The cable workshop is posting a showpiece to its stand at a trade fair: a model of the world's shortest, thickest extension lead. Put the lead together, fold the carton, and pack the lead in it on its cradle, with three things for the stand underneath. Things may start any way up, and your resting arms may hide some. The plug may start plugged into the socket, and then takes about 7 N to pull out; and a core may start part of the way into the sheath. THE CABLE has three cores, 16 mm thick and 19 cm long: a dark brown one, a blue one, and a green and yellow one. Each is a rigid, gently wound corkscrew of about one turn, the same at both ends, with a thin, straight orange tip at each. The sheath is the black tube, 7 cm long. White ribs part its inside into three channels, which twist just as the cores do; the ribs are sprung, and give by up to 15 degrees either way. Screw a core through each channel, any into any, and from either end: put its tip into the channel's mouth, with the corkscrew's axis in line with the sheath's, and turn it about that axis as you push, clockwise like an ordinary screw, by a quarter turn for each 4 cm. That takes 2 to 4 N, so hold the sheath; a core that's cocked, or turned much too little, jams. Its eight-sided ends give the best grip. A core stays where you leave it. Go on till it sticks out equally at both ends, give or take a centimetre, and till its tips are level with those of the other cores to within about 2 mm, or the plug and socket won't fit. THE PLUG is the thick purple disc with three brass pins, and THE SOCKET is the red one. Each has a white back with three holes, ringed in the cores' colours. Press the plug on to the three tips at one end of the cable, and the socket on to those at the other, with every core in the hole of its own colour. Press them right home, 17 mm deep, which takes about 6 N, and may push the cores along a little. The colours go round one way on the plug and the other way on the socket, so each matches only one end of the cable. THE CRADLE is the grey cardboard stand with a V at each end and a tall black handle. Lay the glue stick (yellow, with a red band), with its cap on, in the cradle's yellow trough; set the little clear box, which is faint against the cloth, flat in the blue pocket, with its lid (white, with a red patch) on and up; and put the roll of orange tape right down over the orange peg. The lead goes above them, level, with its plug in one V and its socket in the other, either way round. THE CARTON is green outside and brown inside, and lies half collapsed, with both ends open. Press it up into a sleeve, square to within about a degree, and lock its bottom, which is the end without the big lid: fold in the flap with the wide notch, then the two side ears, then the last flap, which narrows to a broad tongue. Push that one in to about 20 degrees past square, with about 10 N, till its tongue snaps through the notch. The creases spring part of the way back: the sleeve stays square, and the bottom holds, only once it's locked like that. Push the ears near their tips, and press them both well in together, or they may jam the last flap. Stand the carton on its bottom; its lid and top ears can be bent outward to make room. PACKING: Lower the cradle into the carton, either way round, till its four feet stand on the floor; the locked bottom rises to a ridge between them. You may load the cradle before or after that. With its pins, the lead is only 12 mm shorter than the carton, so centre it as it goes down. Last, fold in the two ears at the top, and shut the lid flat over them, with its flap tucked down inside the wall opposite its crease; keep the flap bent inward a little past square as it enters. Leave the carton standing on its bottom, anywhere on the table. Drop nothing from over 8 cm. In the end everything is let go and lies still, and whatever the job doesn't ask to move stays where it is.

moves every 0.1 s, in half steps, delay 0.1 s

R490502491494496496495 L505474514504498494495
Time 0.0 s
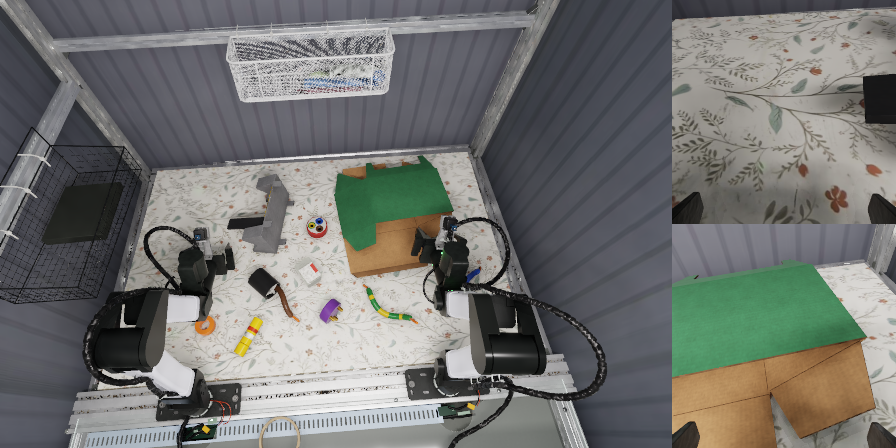C560 R564722373500534594600508497093 L405733369488544589599508510094

R479502481490494493495 L511448529511496489495
R477500479488492491500 L510434535513496487500
R471500474489490489500 L512406547521494483500
R472510468483490487500 L509396549521490479500
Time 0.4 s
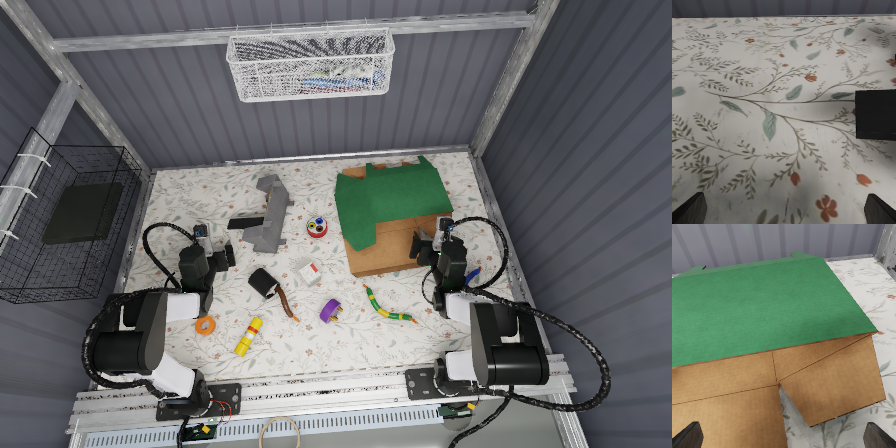C560 R561722370498538593600505500089 L406728372489543590599502511089

R468516462479488487500 L513394549519490475500
R477514471483490489500 L508418534515492481500
R478514469483490489500 L509418528513490479500
R474516465481488487500 L511418527511490477500
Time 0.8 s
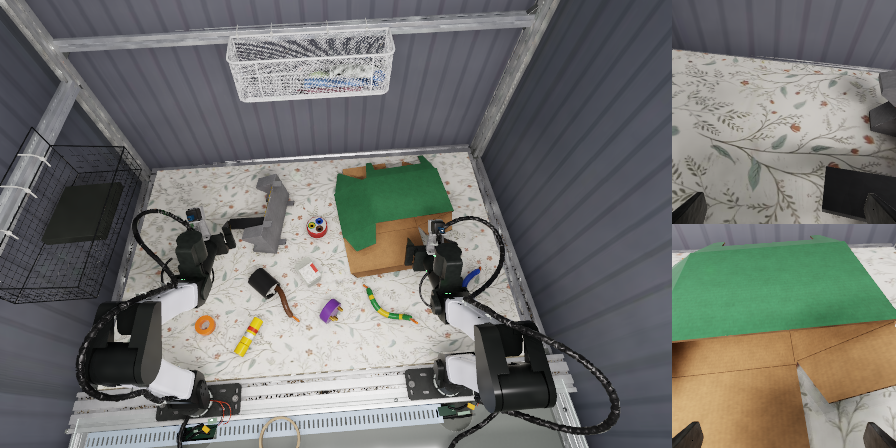C560 R557724366494546589600501506089 L409717378490538592599491514089

R464510458479486487500 L516398535513490475500
R475504471485490489500 L513406529515492481500
R476504469485488489500 L513406525513492479500
R472504466483486489500 L517410519509490476500
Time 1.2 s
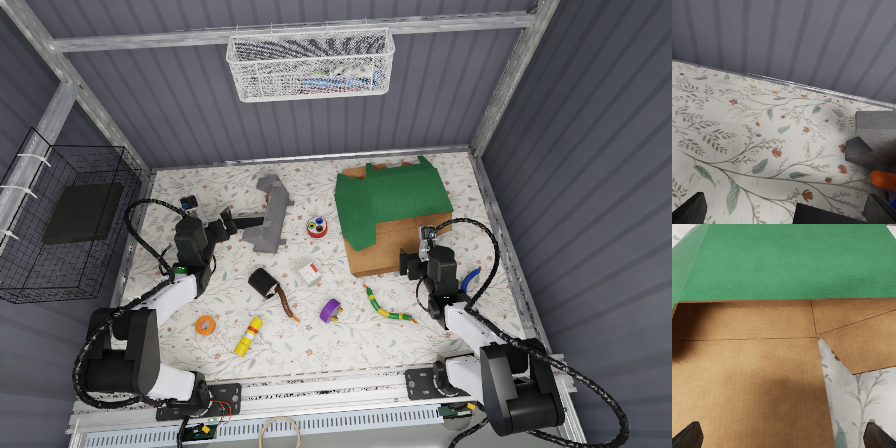C560 R552727359490555583599497514089 L411707383492535593597480516089

R462496460483482487500 L523396525509490472500
R471488472489486489500 L517406519511492479500
R472490468487486489500 L519406515509492476500
R468492462485484489500 L525412511503490474500
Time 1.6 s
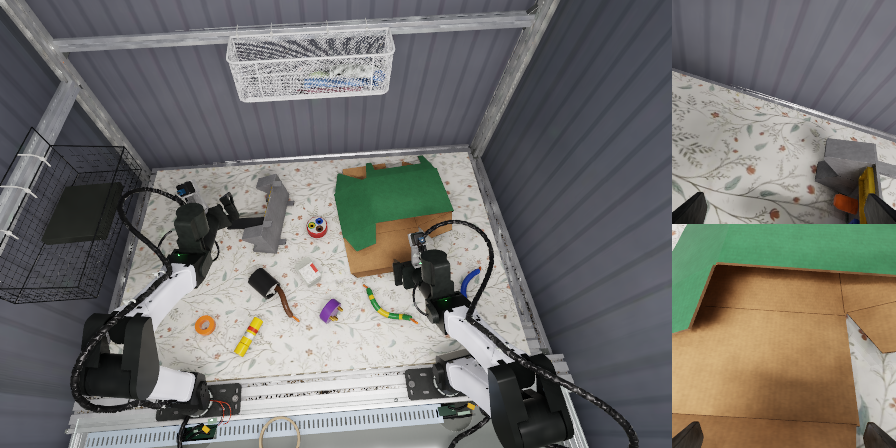C560 R547727353485562577597494523089 L415696387493534594593469518089

R458490454483480489500 L535402516504492470500
R451484445481476489500 L547406520500490468500
R447484439477476489500 L551428519492490466500
R459486446479480489500 L543458514487490471500
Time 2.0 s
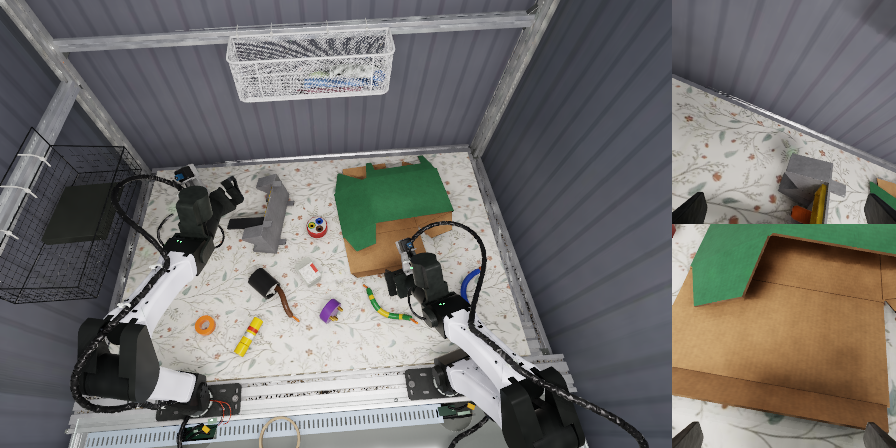C560 R538726345478569569593493537089 L424682391497533594587455519089

R459486442479480489500 L549484515479490475500
R459486438477478489500 L555502513473490479500
R461484444478480491500 L552500511475490483500
R461480450479482489500 L558506507475490487500
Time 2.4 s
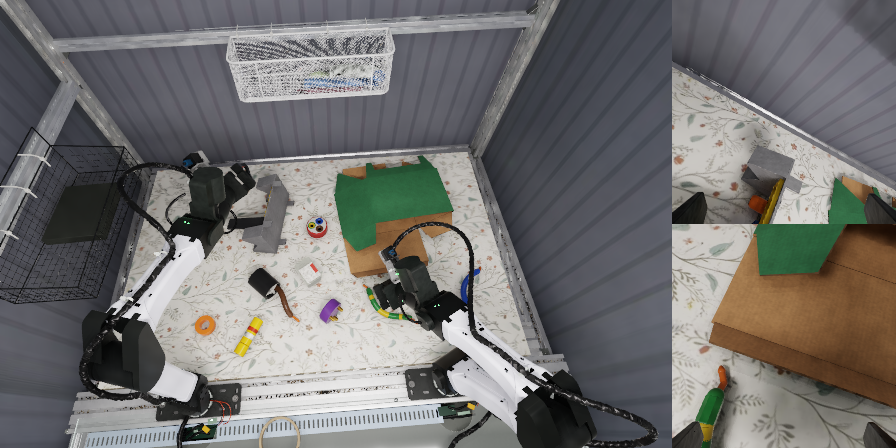C560 R530724336472577558586492551089 L435680394500543590581447525089

R457482450477482489500 L558518503472490491500
R455486450477480487500 L560526505472490493500
R454488452475482487500 L562542501470492498500
R454490454475482487500 L558552497470494502500
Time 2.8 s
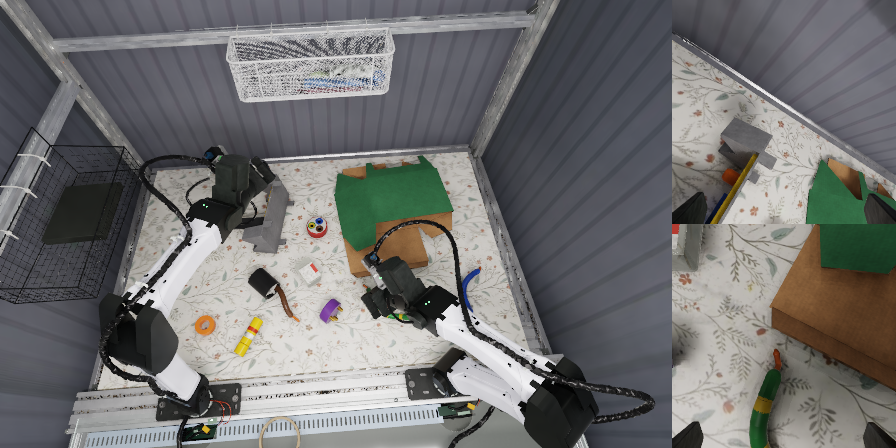C560 R522722329470584546578494562089 L447683395502554584578447532089

R450488455475482487500 L556554497472494507500
R466490466480488491500 L534540496480494507500
R464492468483488489500 L532542494482496509500
R458496468481486487500 L532544492481496511500
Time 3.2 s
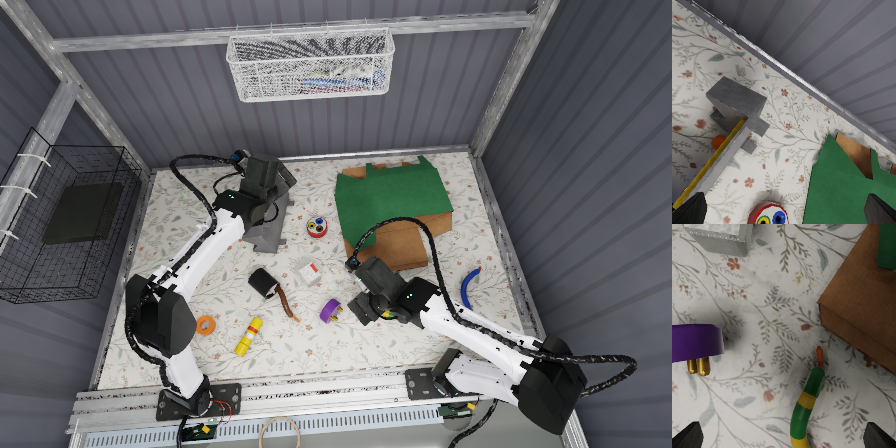C560 R515721324472589536572495569089 L457692394502564577580453538089

R442494465479482485500 L544550496479498513500
R457494474483488489500 L532540498483498513500
R463500474483490489500 L533548490483500515500
R463506474481490487500 L529552485483500517500
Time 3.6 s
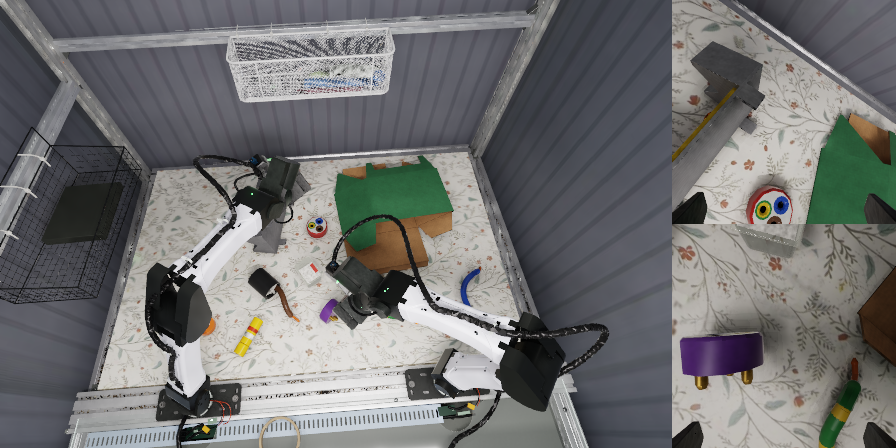C560 R506721321475593527565496576089 L465700393500571570583461540089

R449512473479486485500 L537558486481502519500
R461508478483490489500 L524546491485502517500
R471510480485490489500 L525552485485506521500
R477512481485492487500 L523556481485508523500
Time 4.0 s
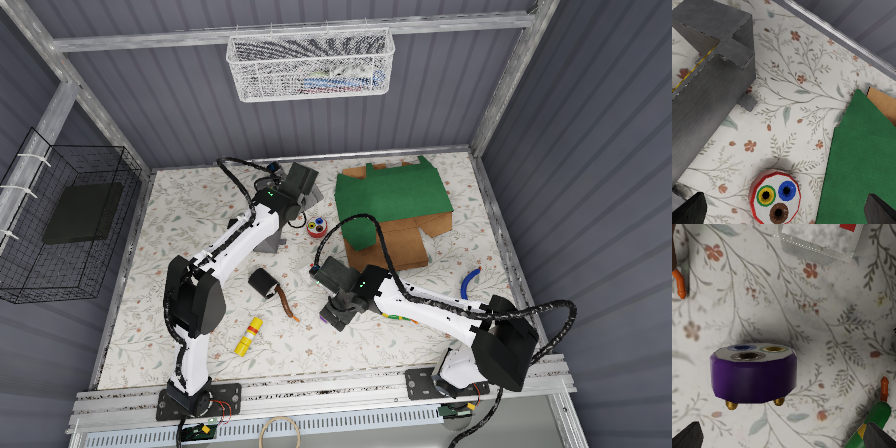C560 R499723320479596519560497580089 L471709391498577564587469540089

R467516480485488485500 L531562482483510527500
R477512481487490489500 L521550487487508523500
R487510481489492489500 L521556481485512525500
R493504484490494491500 L517556477485514527500
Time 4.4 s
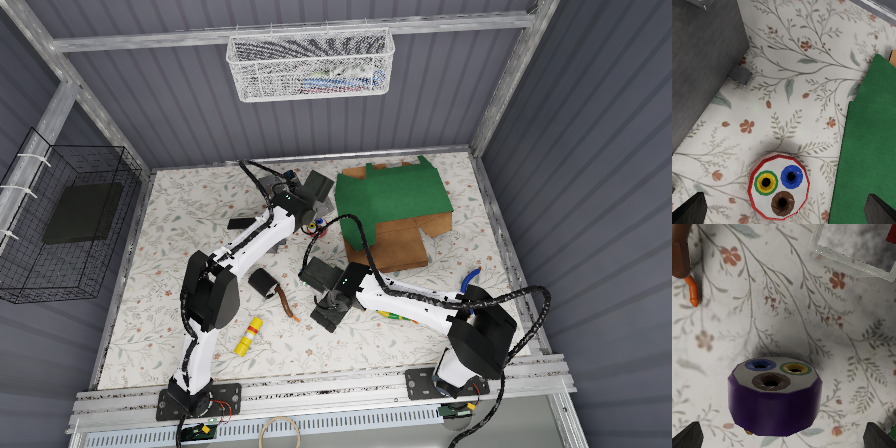C560 R495726319483598514557498582089 L478719389496581558591479536089

R491504487490494491500 L519554479487516527500
R493504486490494493500 L509544484489512523500
R501502486492494494500 L507540480489514523500
R503498486492494496500 L503530484491514522500
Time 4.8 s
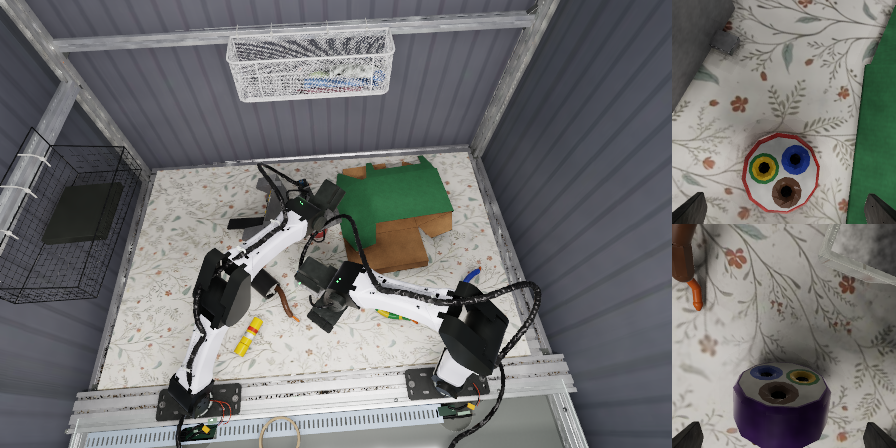C560 R493727319485598512557499582089 L481727386493585553595489530089

R503496486494496496500 L503526488493514520500
R503496486494496496500 L503526488493514520500
R503496488494496496500 L498520492493510516500
R503496488494496496500 L498518492493508516500
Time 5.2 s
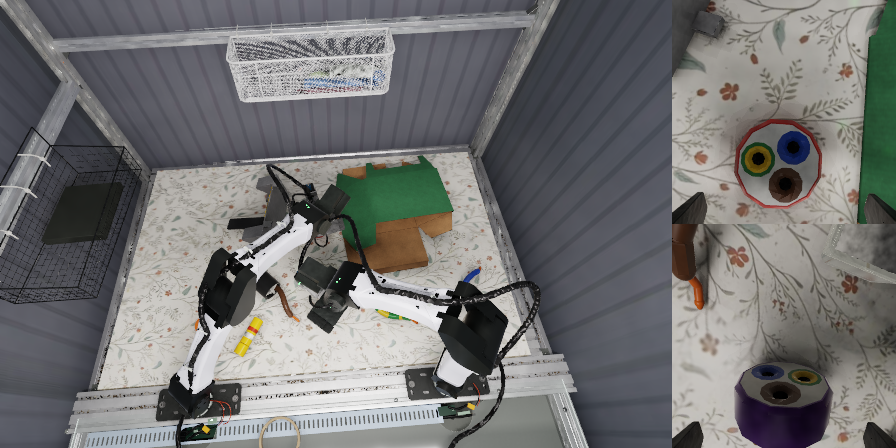C560 R493727318485598512556499583089 L483731384492586551597494524089

R503496488494496496500 L496514492495508514500
R503496488494496496500 L498514492495510514500
R503496488494496496500 L496512492495508512500
R503498490494496496500 L494512492495504512500
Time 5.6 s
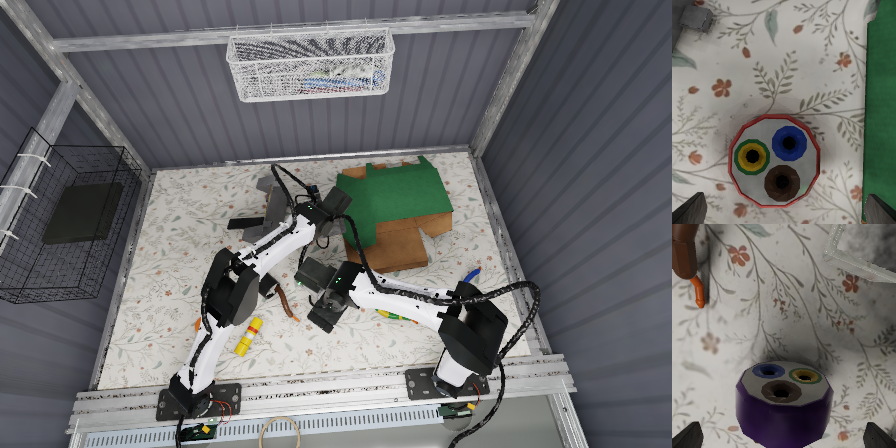C560 R493726318485598511556499583089 L484732384492586550598497520089

R504498494496500498500 L488508497497502510500
R506498500500502498500 L486502499498500508500
R506496504 L486498501500498506500
R504496504 L486498499500498506500
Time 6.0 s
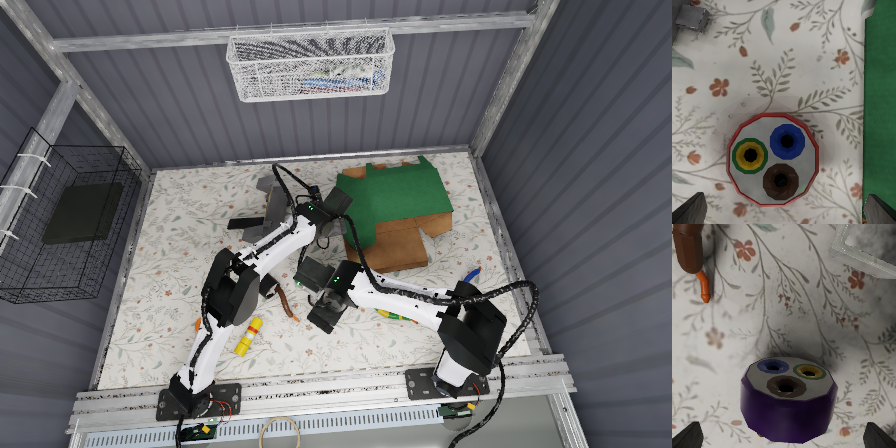C560 R493726317486598510555500584089 L484732384492586550598497520089

R504496504 L488498499500498506500
R504496504 L490498499500500506500
R504496504 L490500497500500506500
R504496504 L490500497500500506500
R504496504 L490500497500500506500
R504496504 L488500497498500506500
R504496504 L488500497498500506500
R502496504 L488500497498498506500
R502496504 L488500497498498506500
R500496502 L488500497498498506500
R500496502 L488500497498498506500
R500496502 L490500497498498506500
R500496502 L490498499
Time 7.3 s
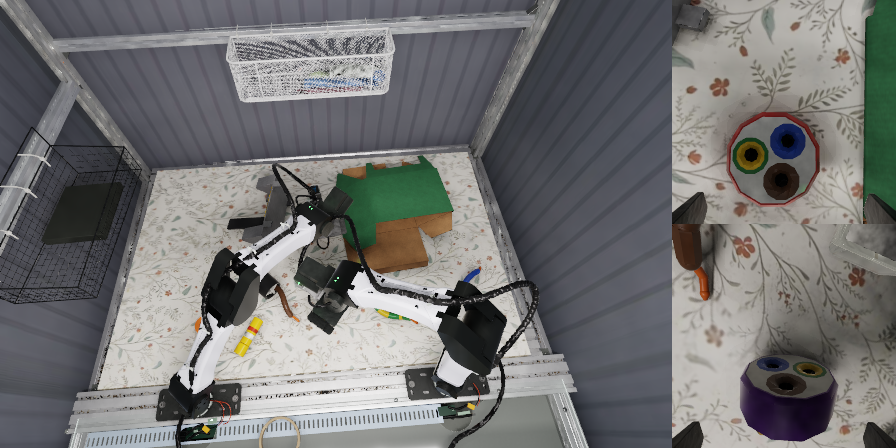C560 R493726317486599509555500584089 L484732383492586550598498520089

R500496502 L494498502
R500496502 L494498504
R500496502 L496498504
R498496502 L496498504
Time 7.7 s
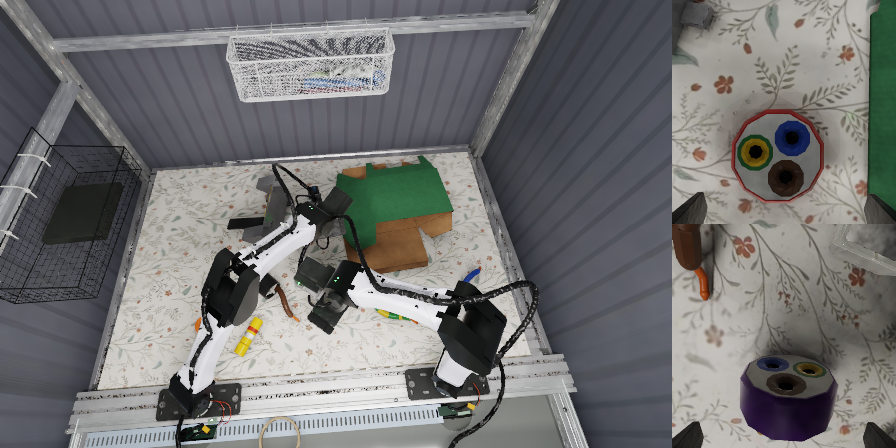C560 R493726317486599509555500584089 L483732383491587549598499520089

L496498504
L496500504
L496500504
L496500504
L496500504
L496500504
L496500504
R502516502500506500500 L491516512
R502532506500512500500 L485532521500498504500
R502546508500514500500 L485544527
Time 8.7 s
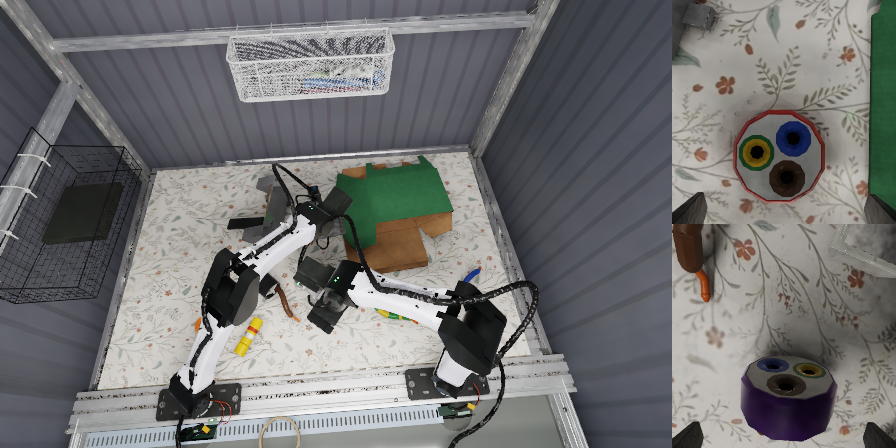C560 R493726318485598510556500583089 L483732383491587549598499520089

R504558508500516498500 L484550531
R506554506498512496500 L491534528
R504556506498510496500 L499520526
R504552506498506496500 L503512526506502496500
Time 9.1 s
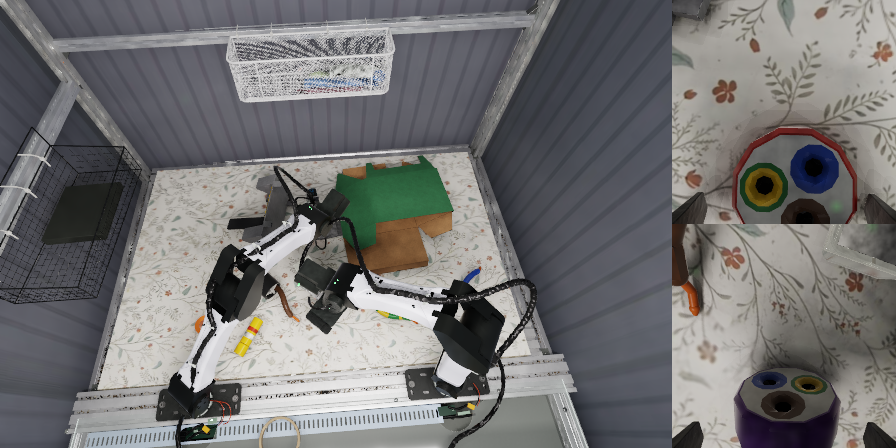C560 R492730318485598512560500580089 L480740386488587547598502521089

R508554504498506494500 L503512526506502496500
R508548504498504494500 L501512522
R510544503498504494500 L499516518
R510544503498504494500 L499518516
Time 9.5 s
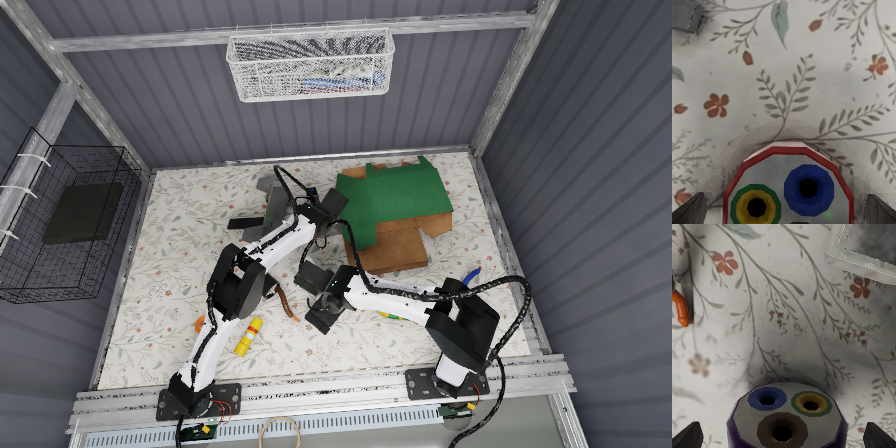C560 R491733319484598512561500580089 L481741388489586549598501521089

R512540501498504494500 L499514514
R512538501496504494500 L501508512
R510528499496502496500 L504498508
R508522496496500496500 L506494502
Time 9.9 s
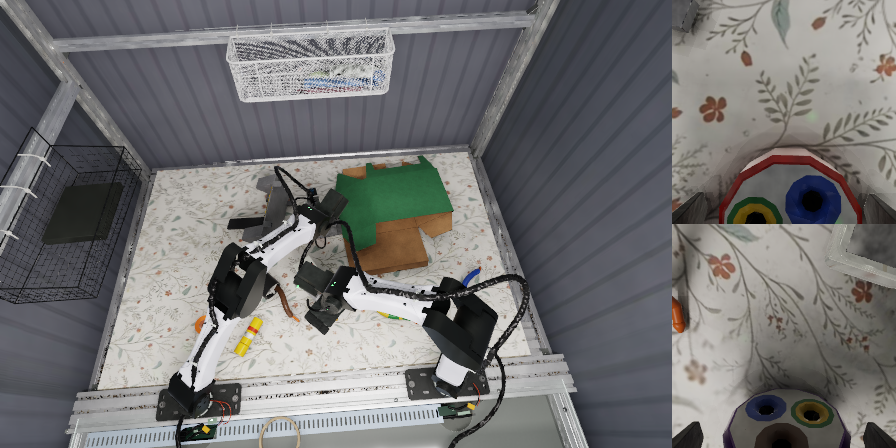C560 R491734319484598512561500579089 L480742389489586549598501520089

R508522494 L506494502
R508522494 L506494502
R508522494 L506494502
R508522494 L506494502
R508522494 L506494502
R508522496 L504496502
R508520496
R506514498
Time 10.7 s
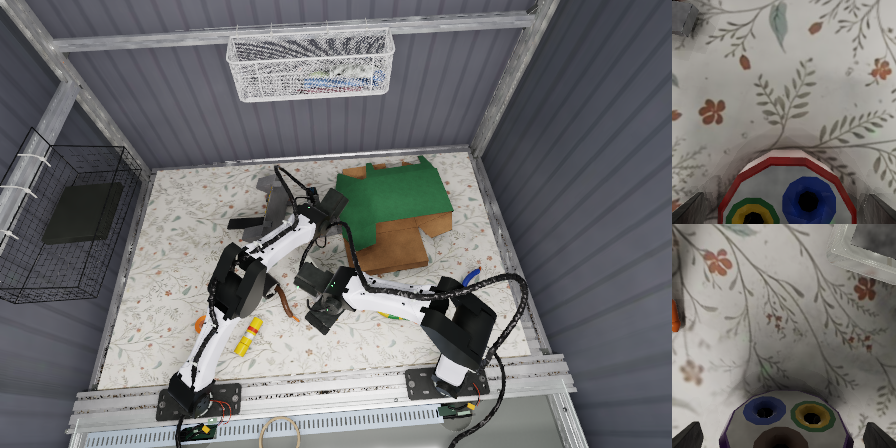C560 R492736319486598512561499579089 L481741389489586549598500520089

R504508500
R502506500
R504506500
R504506500
R504506500
R504506500
R504506500
R504506500
R502506500
R502504500
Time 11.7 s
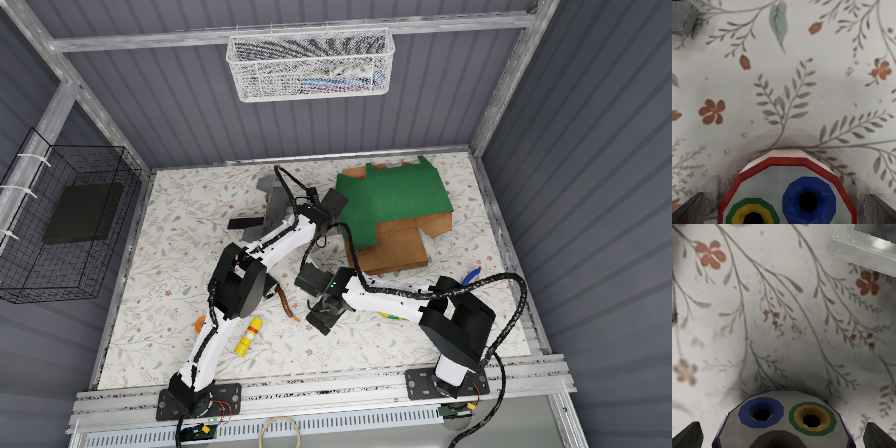C560 R492736319486598511561499579089 L481741389489586550598500520089

hold
hold
R500502500500500500460 L500500500500500500460
R500502500500500500460 L500500500500500500460
R500502500500500500460 L500500500500500500460
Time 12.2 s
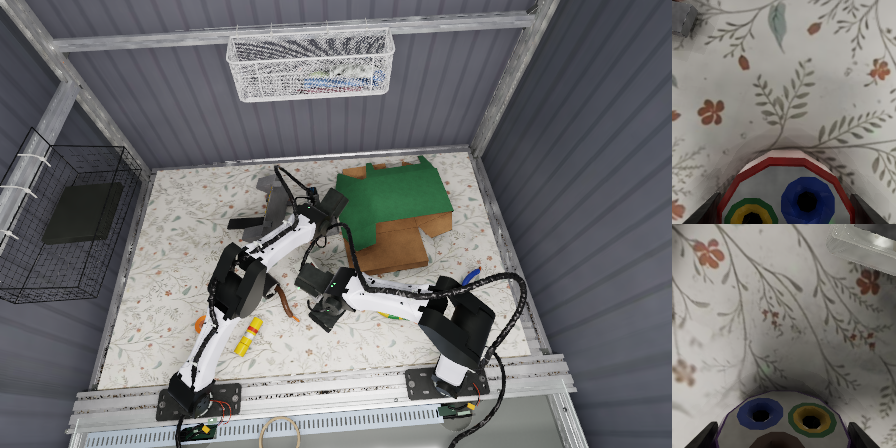C560 R492736319486598511561499579064 L481741389490586550598500520064

R500502500500500500460 L500500500500500500460
R500502500500500500460 L500500500500500500460
R500502500500500500460 L500500500500500500460
hold
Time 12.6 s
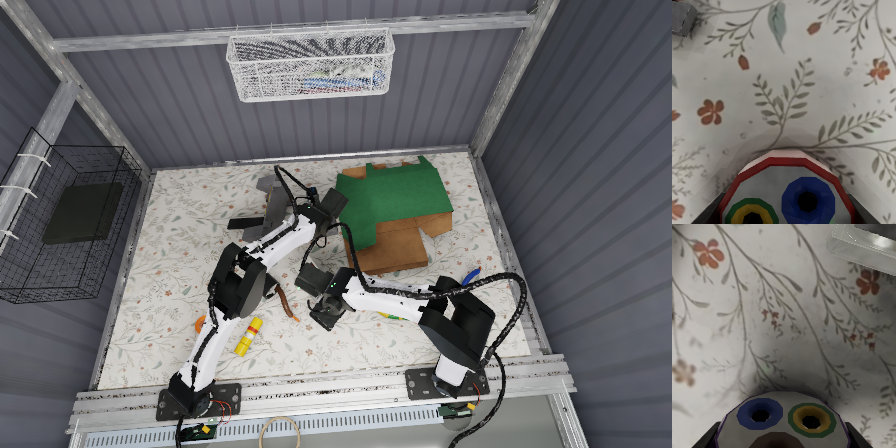C560 R492736319486598511561499579064 L481741389490586550598500520064

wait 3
R500476500
R500452500502500502490
R504422504502504502490
R508394508504508504490
R501396512506506508490
R521406521508522508490
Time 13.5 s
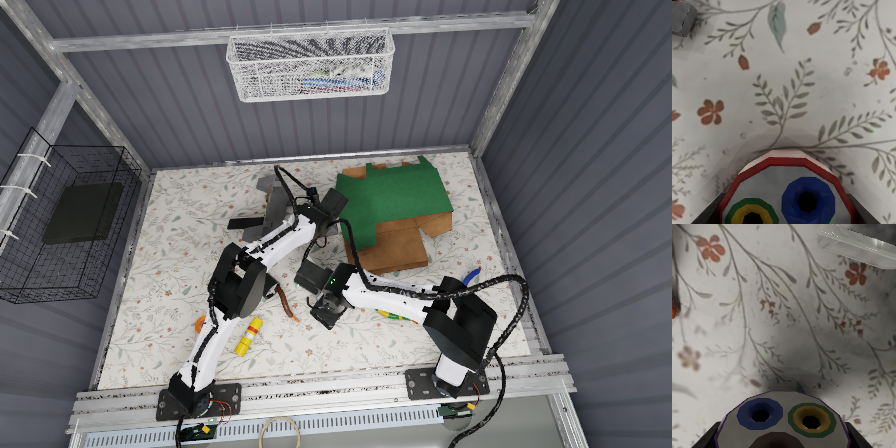C560 R493729320487598511562499578064 L481741389490586550598500520064

R543424528506536506490
R560438533506548504490
R564440535508552504490
R565444529510554507490
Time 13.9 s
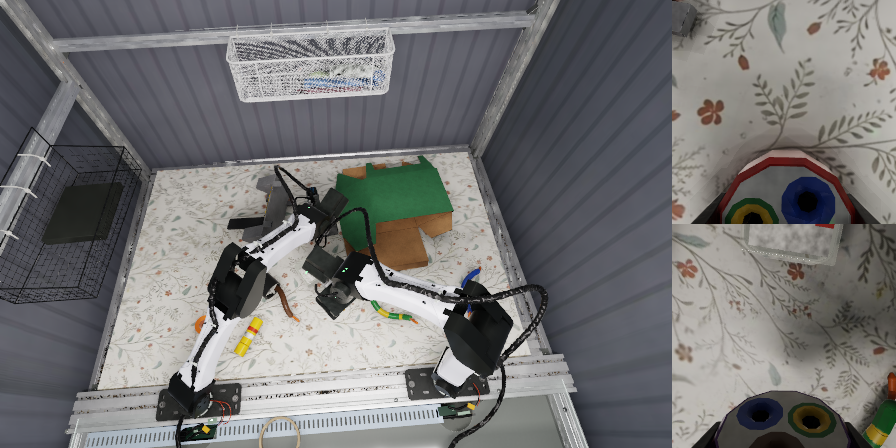C560 R499723324487598515576500565064 L481741389490586550598500520064

R567452522508554504490
R569460516506556504490
R565460515506556504490
R563462511506558504490
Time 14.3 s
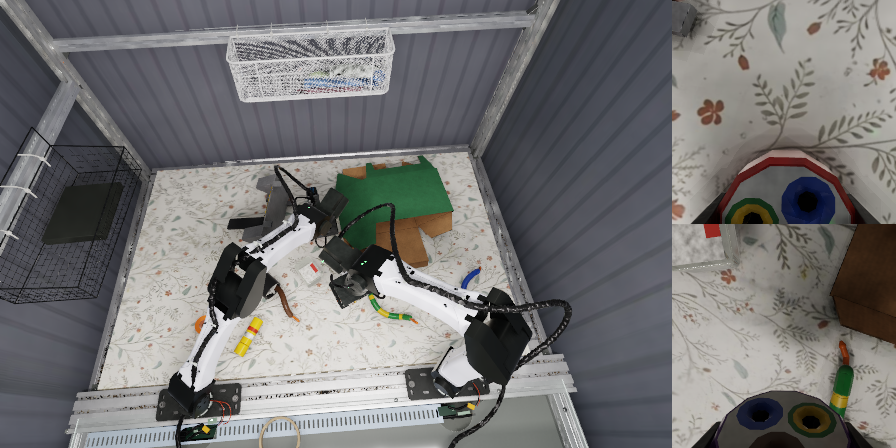C560 R508719328490598519591501542064 L481741389490586550598500520064

R564462509506558504490
R564464503504558504490
R564466501502558504490
R560470497502558504490
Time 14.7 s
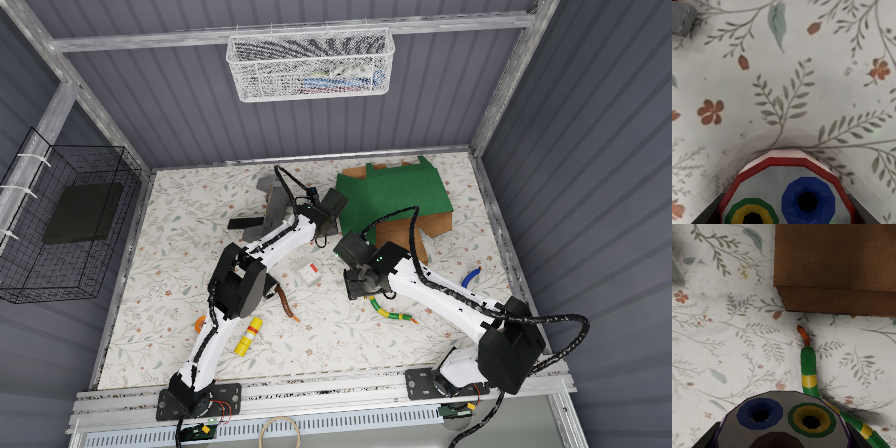C560 R516716329494597522599503515064 L481741389490586550598500520064

R560472493500558504490
R559476489500558502490
R557476487500558502490
R553480485498558502490
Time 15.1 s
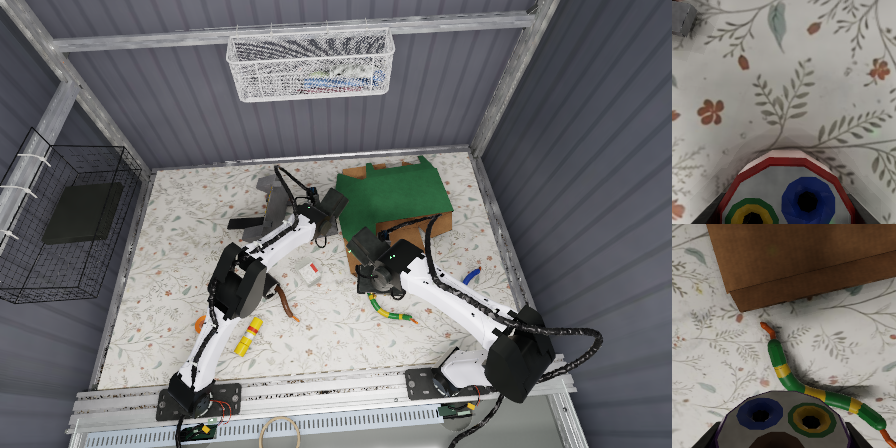C560 R523715329498598521599505488064 L481741389490586550598500520064

R553482485498558500490
R551484485496558500490
R549486485496558500490
R549488485494558498490
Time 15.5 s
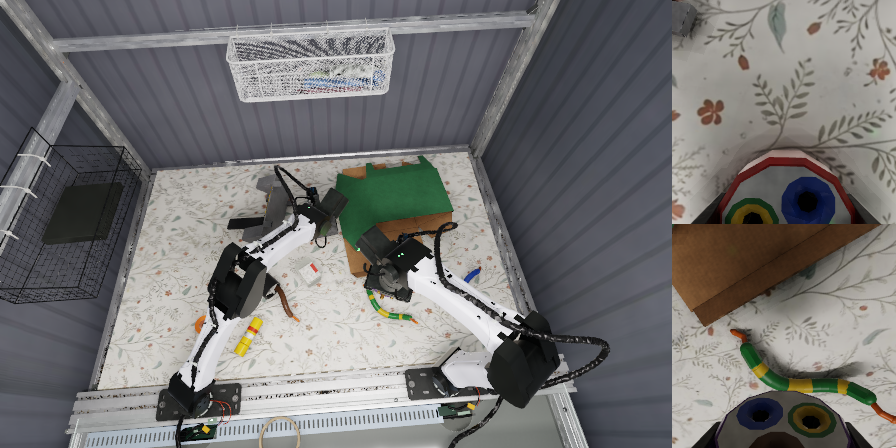C560 R528715328502599517592505461064 L481741389490586550598500520064

R547492482494558498490
R545498484492558496490 L500472500
R543504484490556493490 L500444500502500500490
R541506488490556493490 L504416494
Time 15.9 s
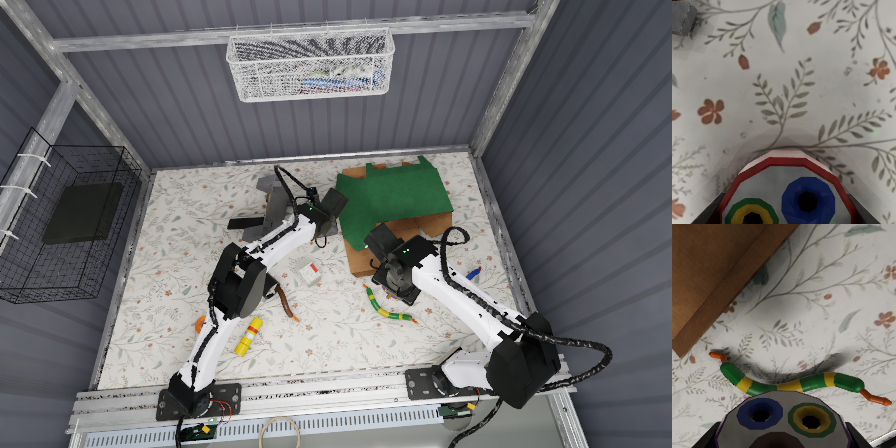C560 R533716328506599513577503437064 L481740389490586549598500520064

R541510488488556493490 L507400488
R533506488490542493490 L501416486
R529504489494536494490 L506428458
R526502491494534496490 L510438430
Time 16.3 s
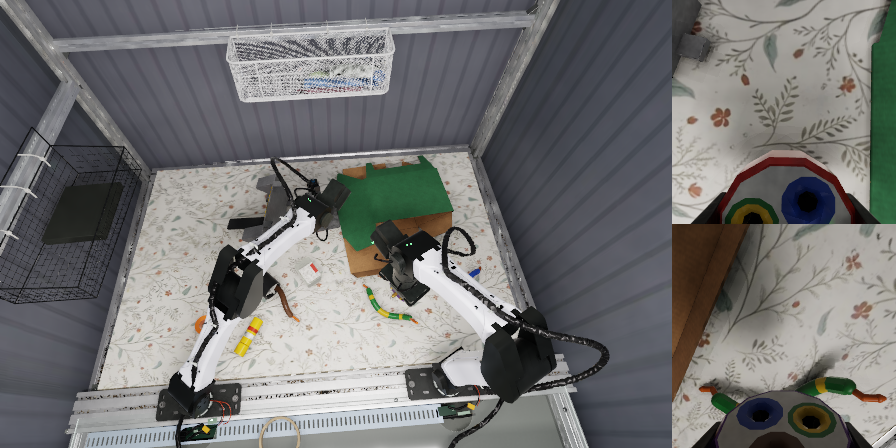C560 R537719329510599507561500421064 L483732389490586549598500520064

R528504495496536496490 L512436417500498502490
R530506500496538496490 L513434411
R530508502498536496490 L509438412506496500490
R530508506500536496490 L499450410504494502490
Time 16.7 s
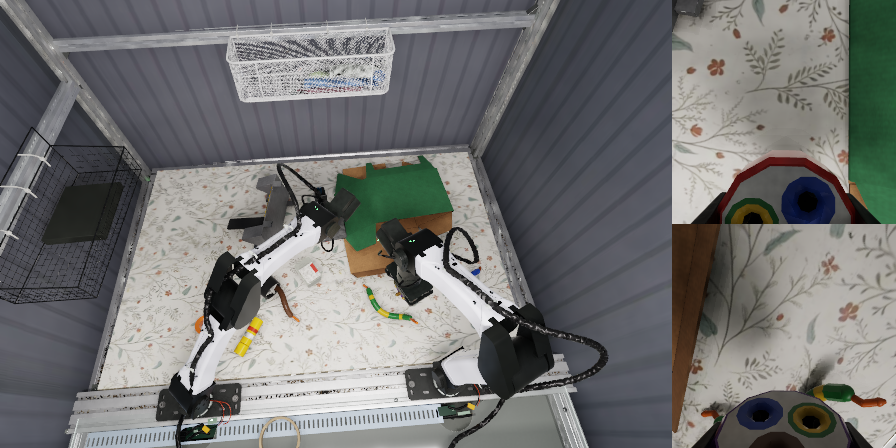C560 R541721330512599504546498411064 L488727375492588547599500517064

R522502503500528496490 L491458439506492502490
R524502503500528494490 L491462441506492502490
R528504505500530494490 L489466433506490502490
R536508506500534492490 L486468417504490504490
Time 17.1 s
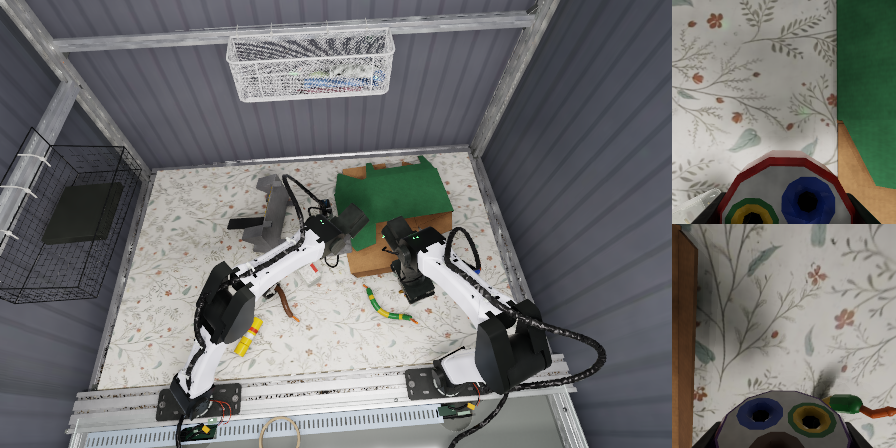C560 R544723332512599503532499405064 L490725364492588546599501517064

R530504504498526492490 L487464439506492502490
R530504504500526492490 L489466435508492502490
R534506506502528492490 L484474431506492502490
R542508508503532490490 L480480417506490504490
